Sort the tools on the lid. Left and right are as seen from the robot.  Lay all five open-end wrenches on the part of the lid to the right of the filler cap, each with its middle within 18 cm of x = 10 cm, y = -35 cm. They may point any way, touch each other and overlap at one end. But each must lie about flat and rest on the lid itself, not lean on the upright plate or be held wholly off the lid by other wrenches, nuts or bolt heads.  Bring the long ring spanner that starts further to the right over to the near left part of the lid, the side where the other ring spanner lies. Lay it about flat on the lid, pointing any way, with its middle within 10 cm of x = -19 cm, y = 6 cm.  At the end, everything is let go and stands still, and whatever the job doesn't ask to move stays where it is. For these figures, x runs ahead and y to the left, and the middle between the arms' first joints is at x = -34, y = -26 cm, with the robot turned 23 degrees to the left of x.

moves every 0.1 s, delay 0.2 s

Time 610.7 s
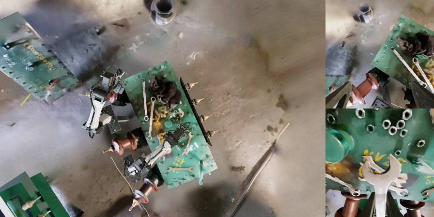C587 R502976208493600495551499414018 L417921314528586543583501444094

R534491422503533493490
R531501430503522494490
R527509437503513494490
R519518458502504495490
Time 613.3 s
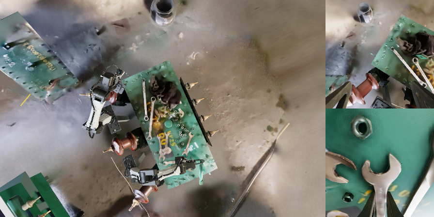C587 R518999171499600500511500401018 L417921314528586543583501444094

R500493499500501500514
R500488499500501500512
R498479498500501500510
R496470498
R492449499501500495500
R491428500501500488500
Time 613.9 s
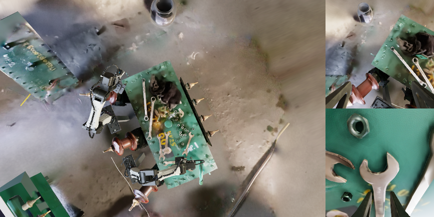C587 R517999170497600500510500401029 L417921314528586543583501444094

R481410508503500478540
R468407514503500473540
R458426521502501476540
R460443527501501479526
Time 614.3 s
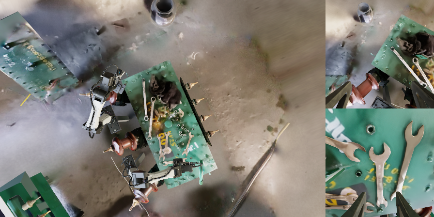C587 R513977171516599503511501401068 L417921314528586543583501444094

R469464522500503485517
R477476514500505490500
R488484504499506494500
R494488499499506496500
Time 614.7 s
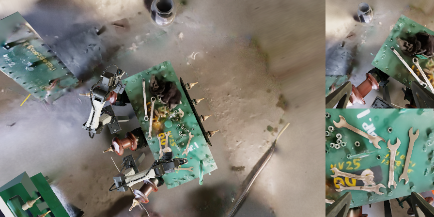C587 R502963180533594507516502401093 L417921314528586543583501444094

R497491497499505497500
R497491497499504497500
R498491498499503496500
R498491498499503496500
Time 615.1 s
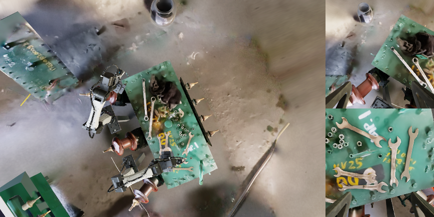C587 R501963181534594506513501401093 L417921314528586543583501444094

R498492499499502497500
R498494499
R499498499
hold
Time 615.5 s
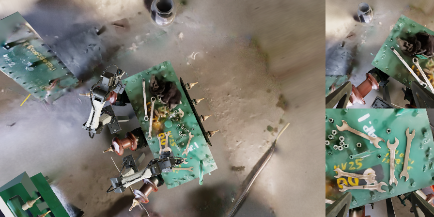C587 R500961180537593504511500401093 L417921314528586543583501444094

R501498500
R501498501
R501498501
R501498501
R501498501
R501498501
R501498501
R501498501
R501498501
R501498501
hold
R501498501
R501498501
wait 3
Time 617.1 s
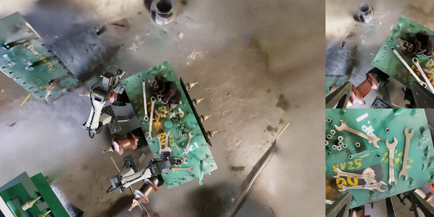C587 R500961180537593503510500401093 L417921314528586543583501444094

hold
hold
hold
hold
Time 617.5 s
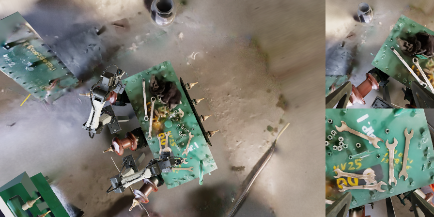C587 R500961180537593503510500401093 L417921314528586543583501444094

hold
hold
hold
hold
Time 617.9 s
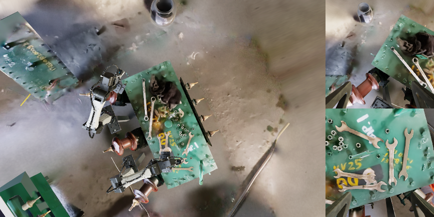C587 R500961180537593503510500401093 L417921314528586543583501444094

hold
hold
hold
hold
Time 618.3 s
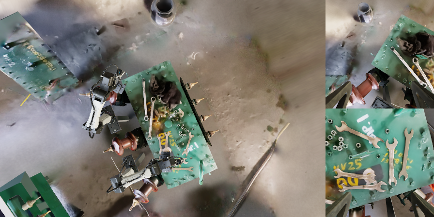C587 R500961180537593503510500401093 L417921314528586543583501444094

done
